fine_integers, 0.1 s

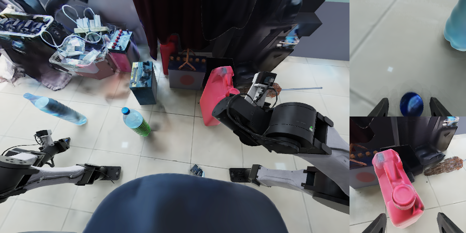R 265 -234 372, 82 -29 -49, -32 -95 2, 67. L 173 677 28, 67 23 -70, 33 -94 1, 54. Camera 51 -4 725, 38 1 -92, 1 -100 -1
26536,-23389,37192,25360,-3954,14718,6749,17251,67707,2758,-27553,-4721,-11496,5359

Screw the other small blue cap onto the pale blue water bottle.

26704,-22819,36886,25390,-4135,14686,6656,17022,67391,1992,-27622,-4980,-11243,5314
